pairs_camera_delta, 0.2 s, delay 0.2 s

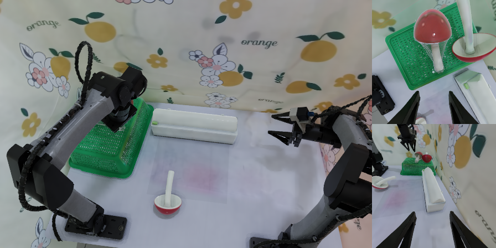R 294 2 775, -91 -20 37, 34 -86 39, 59. L -229 -8 770, -30 27 91, 61 -68 40, 49. Camera 864, 0 -52 -86

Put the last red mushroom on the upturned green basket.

R: rotation rx=+0.0 ry=+0.1 rz=-0.1 grip=+1 | L: position x=+40 y=+50 z=-8 rotation rx=-3.9 ry=+8.9 rz=+12.1 grip=+1
